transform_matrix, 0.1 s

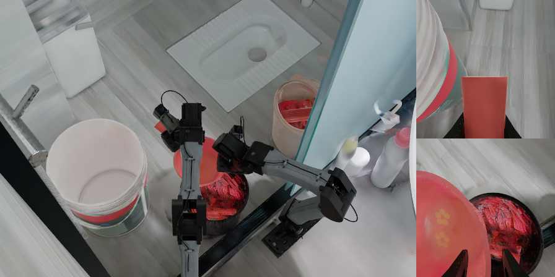R 275 -163 350, 47 -3 -88, -63 -71 -31, 38. L 477 -89 354, 66 9 -75, 11 -99 -2, 32. Camera -224 349 1874, 35 -31 -89, -66 -75 0
right matrix: 0.617 -0.628 0.475 0.275 -0.700 -0.713 -0.033 -0.163 0.359 -0.312 -0.880 0.350; gripper: 0.038
left matrix: 0.744 0.113 0.659 0.477 0.072 -0.993 0.089 -0.089 0.664 -0.019 -0.747 0.354; gripper: 0.032

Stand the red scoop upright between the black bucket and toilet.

right matrix: 0.617 -0.627 0.474 0.275 -0.700 -0.713 -0.033 -0.163 0.359 -0.312 -0.880 0.350; gripper: 0.033
left matrix: 0.744 0.113 0.659 0.476 0.072 -0.993 0.089 -0.089 0.664 -0.019 -0.747 0.354; gripper: 0.000
